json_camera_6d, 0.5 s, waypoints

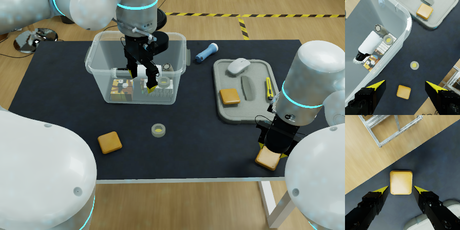R 310 111 891, -1 65 76, -85 -41 34, 54. L -92 -94 861, -2 64 77, 63 60 -49, 81. Camera 795, 1 -65 -76
{"right": {"position": [0.310, 0.111, 0.891], "rotation": [-0.530, 0.643, -0.553, -0.848, -0.409, 0.337], "gripper": 0.054}, "left": {"position": [-0.092, -0.094, 0.861], "rotation": [0.777, -0.474, 0.413, 0.629, 0.602, -0.491], "gripper": 0.081}}

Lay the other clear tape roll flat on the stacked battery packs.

{"right": {"position": [0.310, 0.111, 0.891], "rotation": [-0.530, 0.643, -0.553, -0.848, -0.409, 0.337], "gripper": 0.054}, "left": {"position": [-0.079, -0.066, 0.856], "rotation": [0.839, -0.408, 0.360, 0.544, 0.647, -0.534], "gripper": 0.082}}
